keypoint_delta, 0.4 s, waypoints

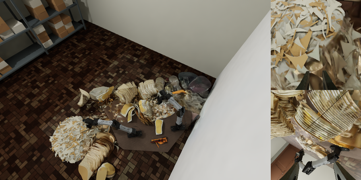R 266 1683 921, -69 72 -3, 55 51 -66, 61. L -633 1814 634, -62 78 10, 32 14 94, 24. Camera 1973, 0 83 55, 100 0 0

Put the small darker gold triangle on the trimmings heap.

R499500500498497502503503497 L497495485489493488499497497
